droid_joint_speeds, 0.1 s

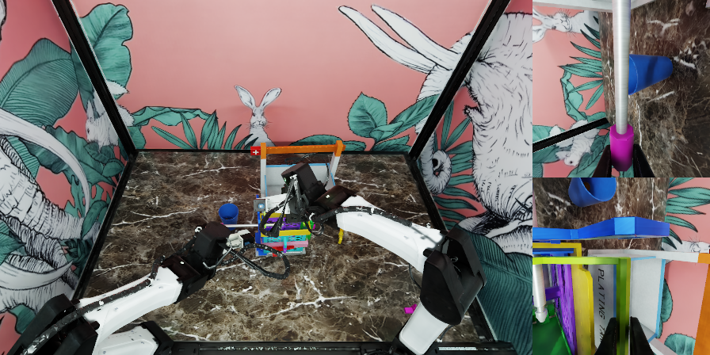R joints 42 98 78 -29 11 -61, 367 -17 188, 61 29 -74, 76 5 65, 10. L joints -38 66 27 2 -35 68, 304 188 143, 87 4 -49, -49 -1 -87, 16. Camera -136 48 887, 64 -1 -76, 0 -100 1

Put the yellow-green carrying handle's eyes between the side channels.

[0.00, 0.00, 0.00, 0.00, 0.00, 0.00, 1.00, -0.17, 0.19, 0.12, -0.01, -0.14, -0.13, 0.98]
